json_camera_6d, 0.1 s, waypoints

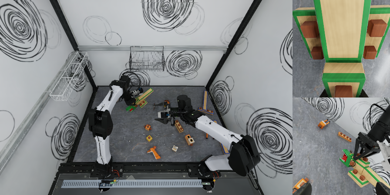R 62 93 754, -93 6 37, -7 -100 -1, 83. L -100 39 905, 30 45 84, 44 72 -54, 32. Camera 886, 1 -64 -77
{"right": {"position": [0.062, 0.093, 0.754], "rotation": [-0.365, 0.034, -0.930, -0.071, -0.997, -0.009], "gripper": 0.083}, "left": {"position": [-0.100, 0.039, 0.905], "rotation": [0.845, -0.534, -0.019, 0.440, 0.716, -0.541], "gripper": 0.032}}

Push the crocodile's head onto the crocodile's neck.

{"right": {"position": [0.065, 0.106, 0.763], "rotation": [-0.383, 0.004, -0.924, -0.101, -0.994, 0.037], "gripper": 0.085}, "left": {"position": [-0.159, 0.046, 0.943], "rotation": [0.991, -0.115, 0.073, 0.136, 0.837, -0.530], "gripper": 0.018}}
